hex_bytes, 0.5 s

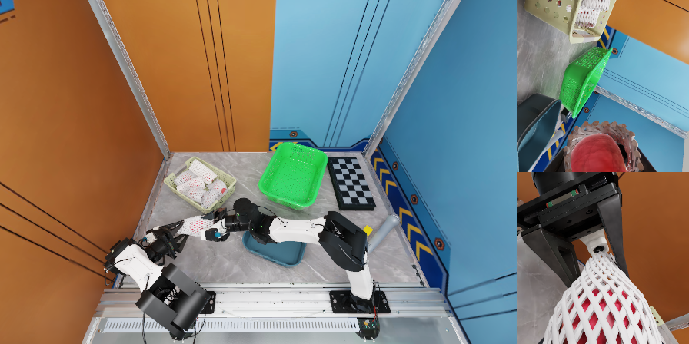R -201 689 338, -98 18 2, -12 -69 72, 56. L -261 695 333, 56 22 80, -21 -89 39, 46. Camera 879, 0 76 65, 100 0 0

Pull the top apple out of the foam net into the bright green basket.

8277C66EB84D82583EDAD83A79E78687B8426FCFC6
